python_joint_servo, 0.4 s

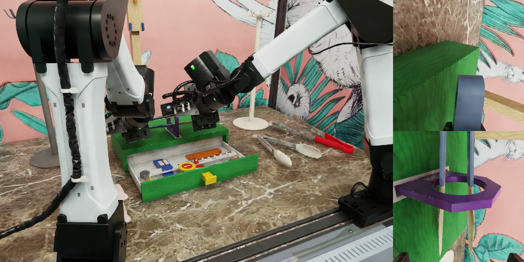R joints 49 106 66 0 39 -62, 391 -11 148, 86 4 -50, 50 2 87, 78. L joints -27 97 48 16 -24 -109, 433 164 113, 86 3 -52, 51 9 85, 19. Camera -320 291 410, 84 -37 -38, -40 -91 0
right.servo_j([0.860, 1.844, 1.156, 0.005, 0.682, -1.086])
right.gripper.move(0.078)
left.servo_j([-0.463, 1.696, 0.844, 0.273, -0.425, -1.895])
left.gripper.move(0.019)

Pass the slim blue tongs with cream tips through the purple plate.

right.servo_j([0.826, 1.903, 1.198, 0.021, 0.651, -1.104])
left.gripper.move(0.000)
